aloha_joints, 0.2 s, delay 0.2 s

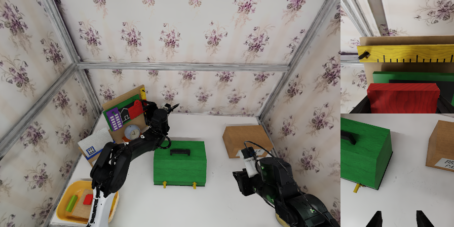R joints 17 46 55 -55 0 0, 226 -233 245, 67 22 -70, 32 -95 0, 38. L joints -27 125 90 36 -65 91, 563 185 255, 79 61 1, 1 1 -100, 72. Camera -55 17 851, 69 4 -72, 5 -100 -1
[-0.472, 2.185, 1.579, 0.637, -1.141, 1.597, 0.78, 0.298, 0.799, 0.964, -0.957, 0.003, -0.007, 0.41]

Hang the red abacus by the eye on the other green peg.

[-0.473, 2.200, 1.591, 0.620, -1.129, 1.588, 0.34, 0.298, 0.799, 0.964, -0.957, 0.003, -0.007, 0.42]
